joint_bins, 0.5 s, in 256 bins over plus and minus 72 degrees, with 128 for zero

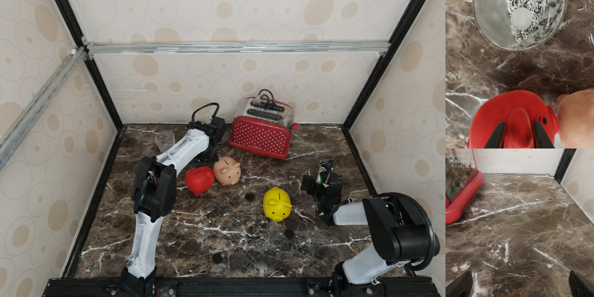R joints 5 91 24 39 19 3, 383 -324 79, 86 -25 -45, -22 -97 10, 92. L joints -28 124 110 -67 -18 -43, 428 143 110, 26 22 -94, 31 -94 -13, 26. Camera -141 60 879, 64 0 -77, -1 -100 0

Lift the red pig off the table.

128 128 128 128 128 128 255 130 93 92 154 134 136 0
